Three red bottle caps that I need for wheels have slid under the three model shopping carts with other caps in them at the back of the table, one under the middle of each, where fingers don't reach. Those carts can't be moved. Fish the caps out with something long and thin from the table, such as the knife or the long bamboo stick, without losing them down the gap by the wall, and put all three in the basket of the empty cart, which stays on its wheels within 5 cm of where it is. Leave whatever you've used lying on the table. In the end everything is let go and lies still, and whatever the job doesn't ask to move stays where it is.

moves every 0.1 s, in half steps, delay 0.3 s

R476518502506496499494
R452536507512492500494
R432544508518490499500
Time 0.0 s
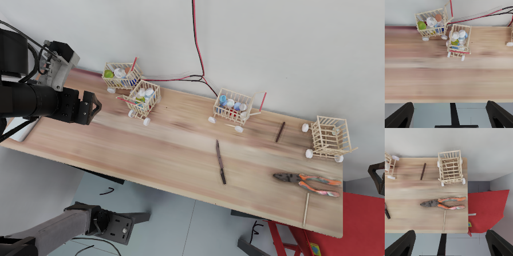C569 R611611271511588546596503473092 L436615314514588546597498474092

R449516511524494498500
R455508518528496497493
R452516525530498497493
R437532524528494499500
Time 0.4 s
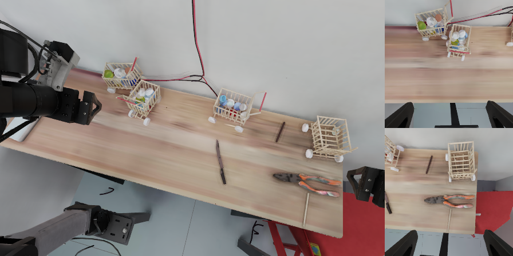C569 R601621270505588547598504481087 L436615314514588546597498474092

R453516521526498499500
R462510523528502499493
R456514526530502499493
R441526523530498499500
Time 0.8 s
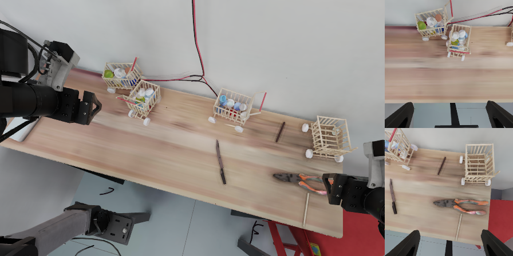C569 R592628271502584553599505488080 L436615314514588546597498474092

R457512522528502499500
R460508528531502501493
R457510530533502500493
R442522527533498502500
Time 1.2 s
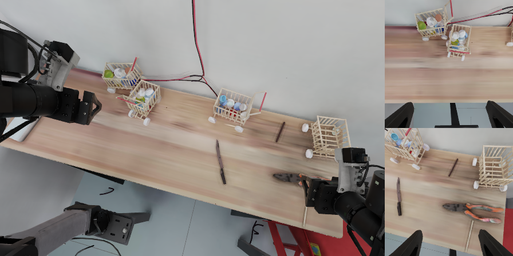C569 R581636272498580560600505496074 L436615314514588546597498474092

R458508524529502503500
R460504528531504504493
R455504531533504504493
R440518529535500504500
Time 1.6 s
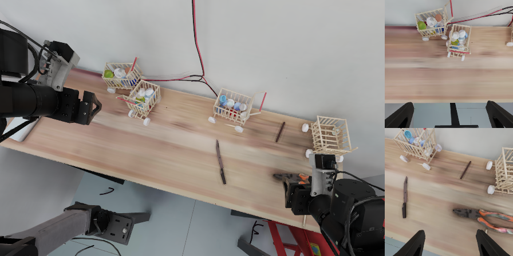C569 R571643273495575566600505503068 L436615314514588546597498474092

R456504526531502504500
R457500532534504508493
R451500535534504508493
R437518532534500508500
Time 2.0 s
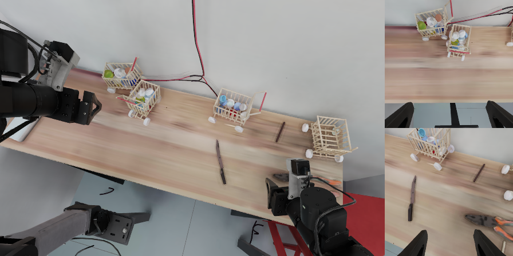C569 R562651274491570571600503509061 L436615314514588546597498474092

R450510527528502507500
R453504531530504511493
R445500534535502512493
R432514531534498510500
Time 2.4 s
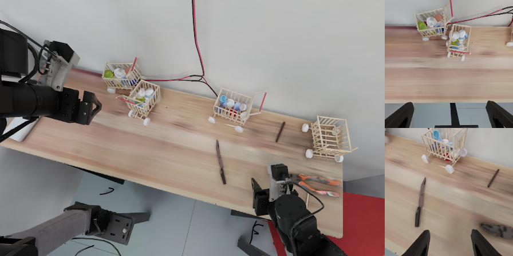C569 R553658276488564576599501515055 L436615314514588546597498474092

R448504528530500511500
R449496532533502514493
R445494534535502516493
R436510528533498514500
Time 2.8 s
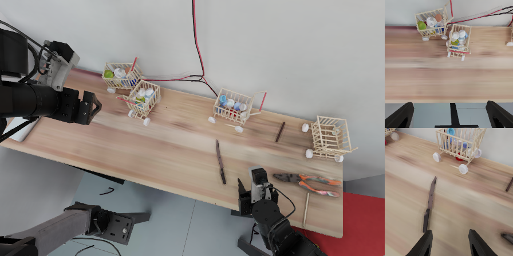C569 R544666277484559579598499520048 L436615314514588546597498474092

R449520523531500513500
R464514525529502515500
R474502525527504515500
R482494524525504516500
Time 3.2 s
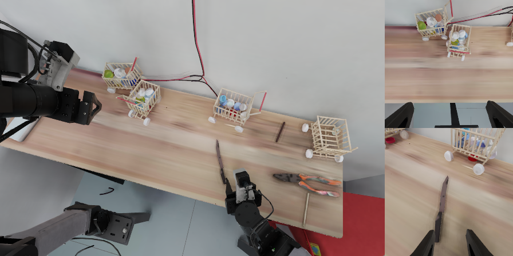C569 R535674279481553583597498524042 L436615314514588546597498474092

R485490519523504514500
R492494514518504511500
R496494511514502510500
R498492511514502508500
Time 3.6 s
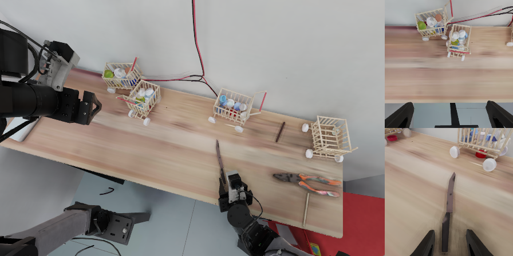C569 R533680280480548585597499524042 L436615314514588546597498474092

R499494508511502506500
R499498506509502504500
R499500506509502504500
R501502506509502503500
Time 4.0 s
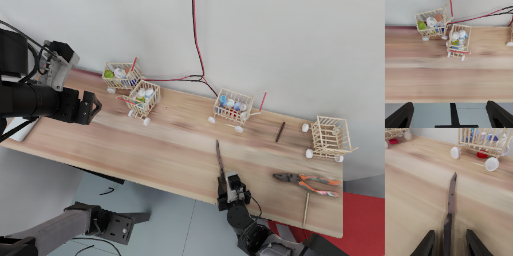C569 R532682281478545587597501524042 L436615314514588546597498474092

R501500504507502503500
R501492504507502503500
R503490504506502501500
R503492504504502501500
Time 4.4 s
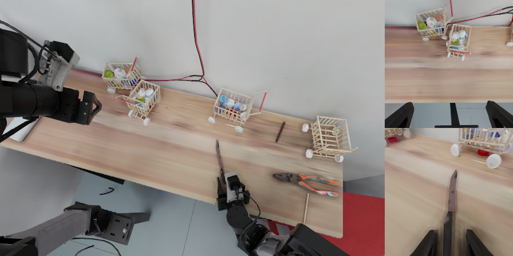C569 R532684281478544587597501524042 L436615314514588546597498474092

R502492502
R502494502
R502494502
R502494502
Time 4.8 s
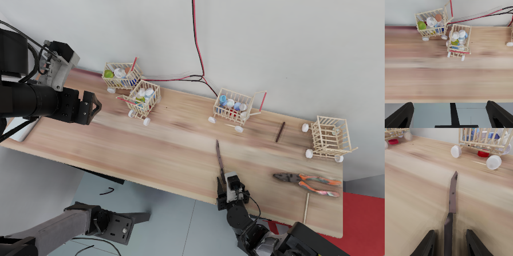C569 R532684281478543588597502524042 L436615314514588546597498474092

R502498502
hold
hold
hold
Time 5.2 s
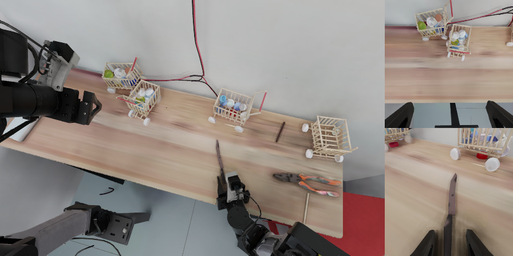C569 R532683282478541588597502523042 L436615314514588546597498474092

hold
R500504498
R497508496
R497510494
R495508495
R495504497
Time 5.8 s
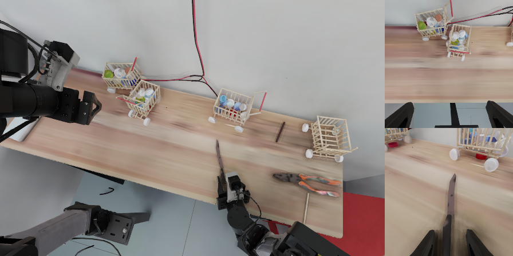C569 R532684282479542588597502523042 L436615314514588546597498474092

R498504498
R498504498500502502460
R500504498500502500460
R500504498498502500483
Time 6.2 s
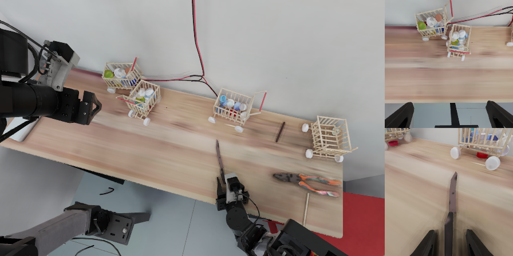C569 R532684281479541589597501523042 L436615314514588546597498474092

R500502500498500500491
R500504500498500500491
R500502500498500500491
hold
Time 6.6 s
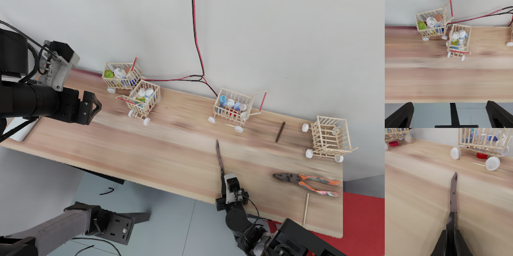C569 R532684281479540589597501523010 L436615314514588546597498474092

hold
R508488497493502495491
R513474494490504492491
R512460500493512495491
R512454508498522502491
R505478517501534504491
R496490525503542506491
R496494523505536505491
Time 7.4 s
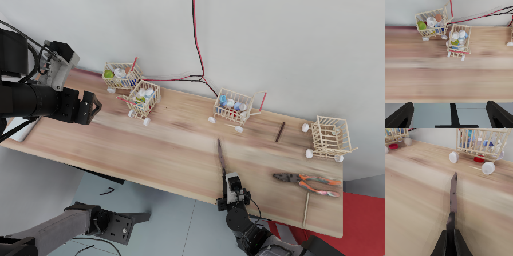C569 R533679281483543589598500519010 L436615314514588546597498474092

R501502518503530504491
R504504513502522502491
R495500515502518502491
R486498515503514504491
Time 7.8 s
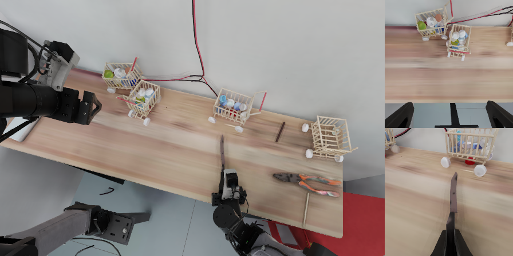C569 R532678283495542591600502504010 L436615314514588546597498474092

R484498515505514503491
R484500515503514504491
R490500512502510502491
R494496509502508502491
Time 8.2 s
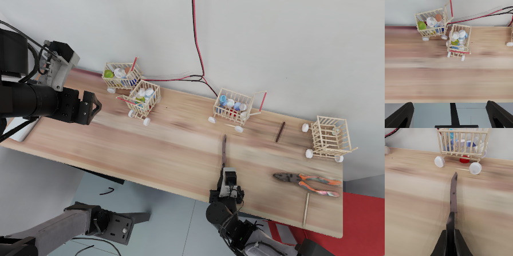C569 R531679284501541591600503498010 L436615314514588546597498474092

R499496504502506500491
R497496505
R495494505
R493492507
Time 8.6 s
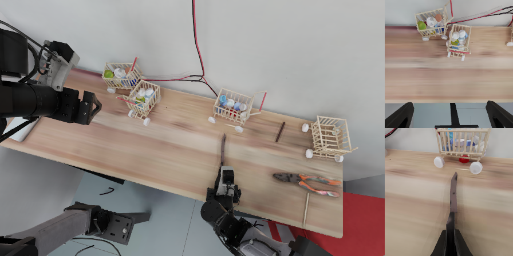C569 R530680285503542591600503495010 L436615314514588546597498474092

R495494505
hold
hold
hold
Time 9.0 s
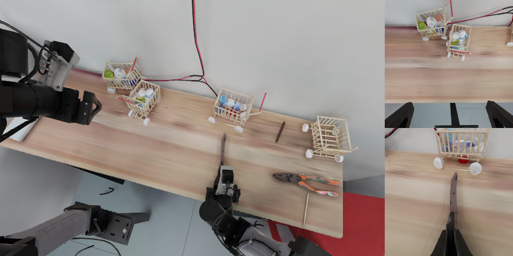C569 R529679286504541591600504494010 L436615314514588546597498474092

hold
hold
hold
R500500512500502500491
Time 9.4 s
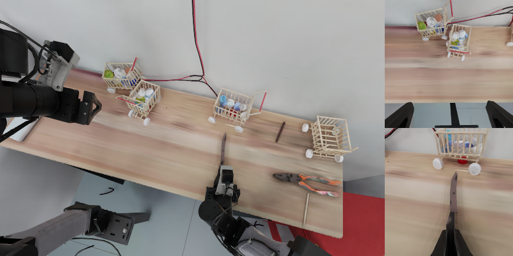C569 R530679285505541591600503493011 L436615314514588546597498474092

R502502522500506500491
R504504532500508500491
R508504533500510500491
R517506536500512498491
R517504536500512498491
R517504536500510498491
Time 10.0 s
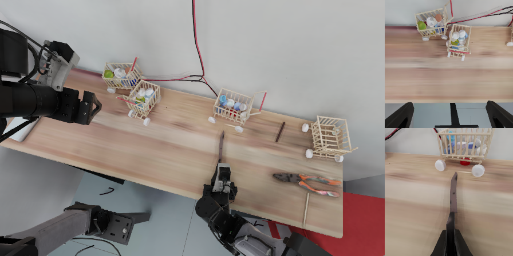C569 R528679289506540591600504491011 L436615314514588546597498474092

R516504534500510498491
R516504534498510498491
R516504534498510498491
R517504536498510498491
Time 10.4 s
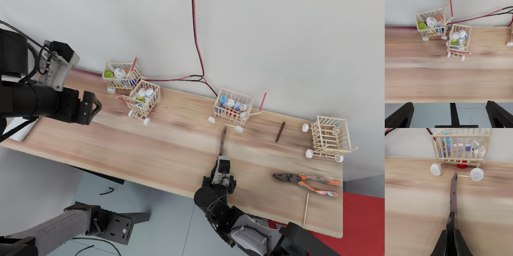C569 R529680293510540591599504487011 L436615314514588546597498474092

R519506535498510498491
R518506533498510498491
R518506533498510498491
R516504534498510498491
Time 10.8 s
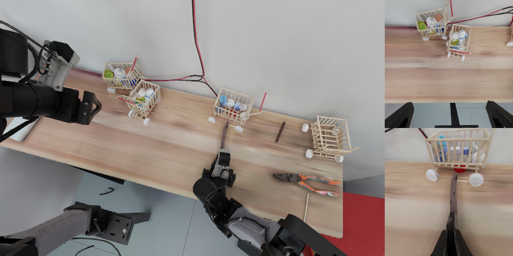C569 R530680299515540590598504482011 L436615314514588546597498474092

R519504535498510498491
R520504533498510498491
R520506533498510498491
R520506533498510498491
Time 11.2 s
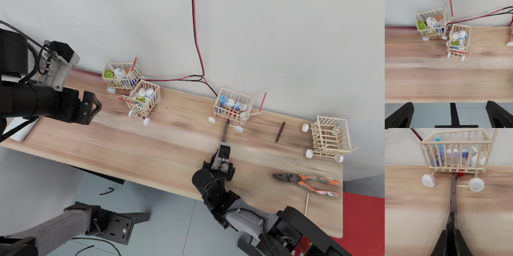C569 R531680304519540590597504478011 L436615314514588546597498474092

R518506533500510498491
R521506535500508498491
R521506535498508498491
R521504535498508498491
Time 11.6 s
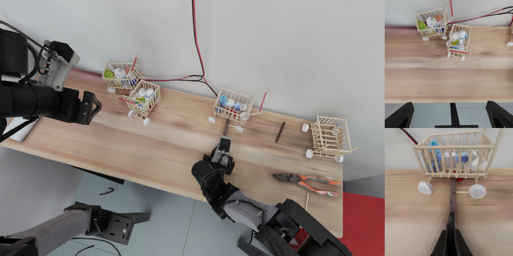C569 R532680309522540589597504474011 L436615314514588546597498474092

R519504535498508498491
R518506533498508498491
R520508533497508496491
R520508533498510500491
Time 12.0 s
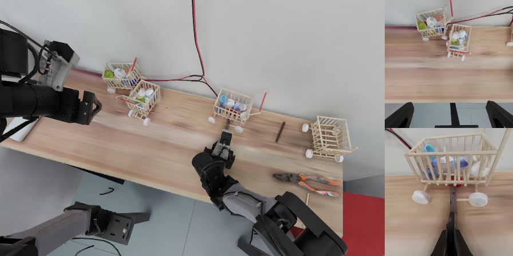C569 R533679315526540588595505470011 L436615314514588546597498474092

R521506535499512504491
R518504521491510508491
R516502509484506511491
R511502496477502510491
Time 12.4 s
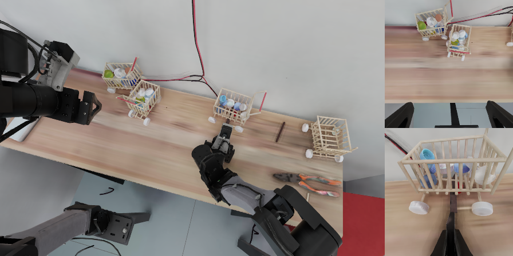C569 R534680320529540587594505466011 L436615314514588546597498474092

R507496493478500512491
R502490487478498512491
R501492482478496512491
R498494478476496513491
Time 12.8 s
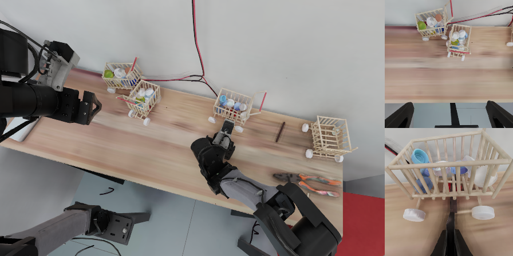C569 R535680321531545583592506462011 L436615314514588546597498474092

R496494476476496513491
R493492471474494513491
R492490465472494513491
R489488461470494514491
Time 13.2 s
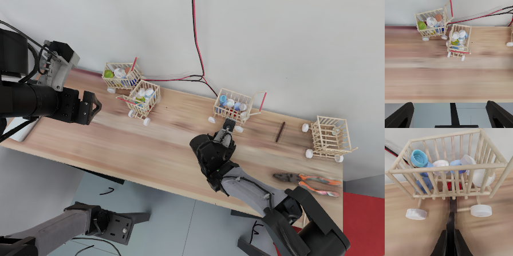C569 R535679320530551581592508461011 L436615314514588546597498474092

R487488460470494516491
R485486452468494516491
R482486444468494516491
R476486433468492516491
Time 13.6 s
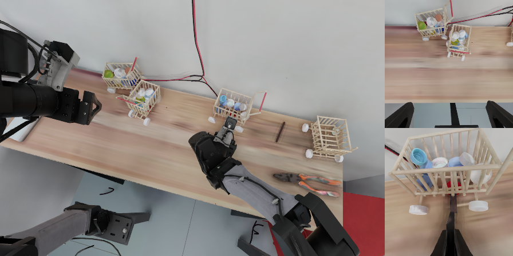C569 R534676317528559576591509459011 L436615314514588546597498474092

R474488425468492514491
R479490416472492513491
R482494412475494511491
R487498407477494510491
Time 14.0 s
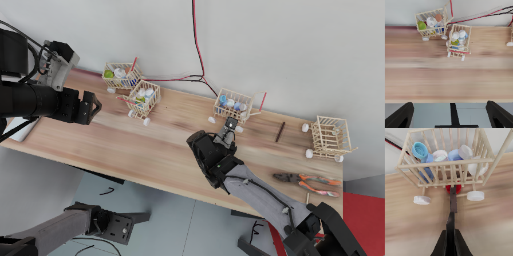C569 R532674313525566571591509459011 L436615314514588546597498474092

R495502405479496508491
R501504404478490500491
R503504406477486494491
R506500409481486493491
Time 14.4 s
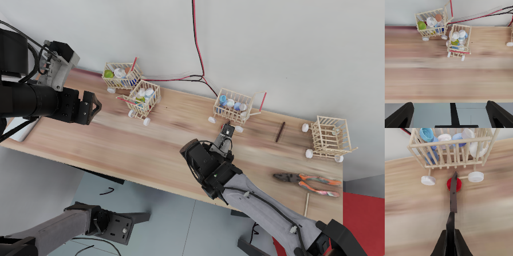C569 R527672303520572567591511461011 L436615314514588546597498474092

R509494415485492495491
R508470442499494496491
R504450469512494498491
R504454487516488497491
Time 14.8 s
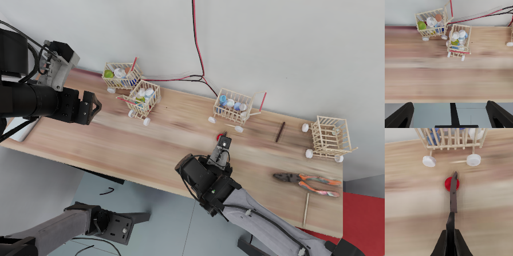C569 R524670291517575564594507466011 L436615314514588546597498474092

R502464498516482497491
R496478503513474496491
R485480507512470498491
R479478508514466499491
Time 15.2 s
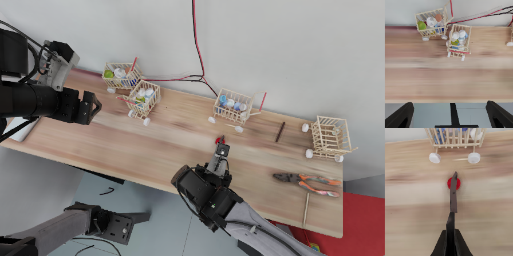C569 R523666288514573567595508471011 L436615314514588546597498474092

R475476509513466502491
R475478507511464504491
R471478507511464504491
R472480505511462504491
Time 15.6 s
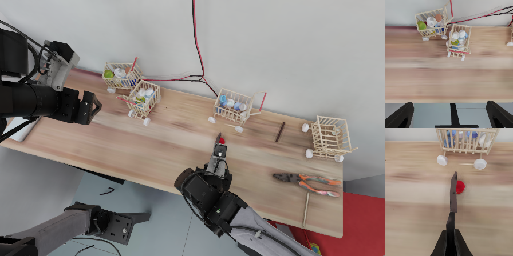C569 R522666289509570571598506481011 L436615314514588546597498474092

R470478505511462504491
R470478505511462506491
R471474507514464508491
R473474509514464508491
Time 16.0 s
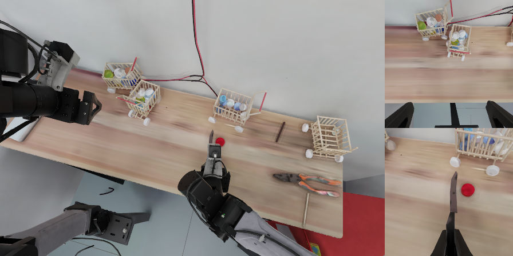C569 R518666289498567574600504498011 L436615314514588546597498474092

R474474511514464510491
R472472513516464509491
R470470514516464511491
R468470514518462511491
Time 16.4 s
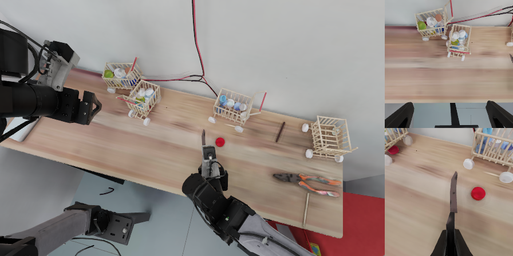C569 R514666290488566575599504513011 L436615314514588546597498474092

R466472516519462513491
R466474516519462515491
R464476517521462515491
R465482519521462515491
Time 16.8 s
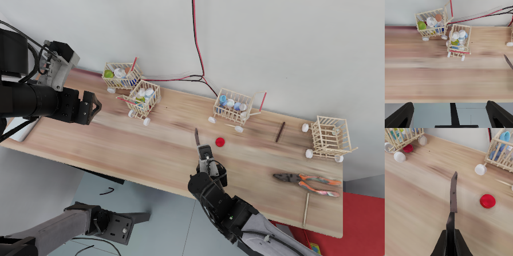C569 R511667292477563574596504526011 L436615314514588546597498474092

R465492519521462513491
R465502519521462513491
R466504516521462513491
R466502516521464513491
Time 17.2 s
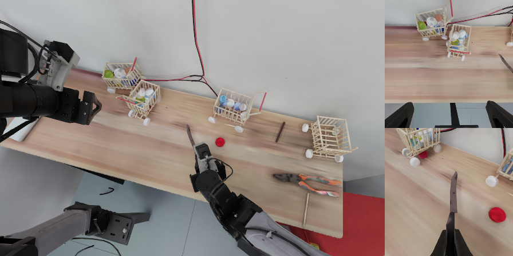C569 R508666295465557575592506539010 L436615314514588546597498474092

R468496516521466515491
R472492511519468515491
R475492509519472513491
R479490506516474511491
